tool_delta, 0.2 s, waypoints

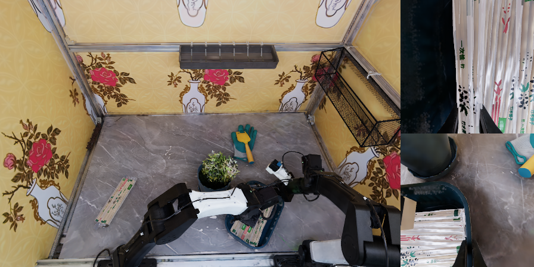R 284 816 408, -62 73 29, 58 17 80, 6. L 169 858 314, 10 97 20, 83 3 -55, 24. Camera 882, 0 76 65, 100 0 0

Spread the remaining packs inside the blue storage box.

R496499501500497501494 L503502501498500501484
